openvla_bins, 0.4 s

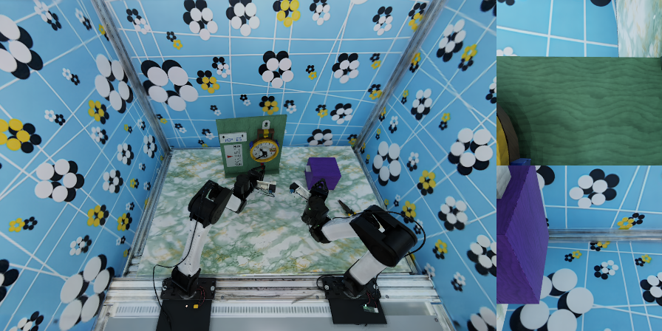R 316 78 866, 46 -68 56, -1 -64 -77, 29. L 74 21 1013, 57 -61 55, 1 68 73, 34. Camera 893, -2 -64 -77

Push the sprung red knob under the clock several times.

128 128 128 128 128 128 80 116 139 91 103 158 93 93
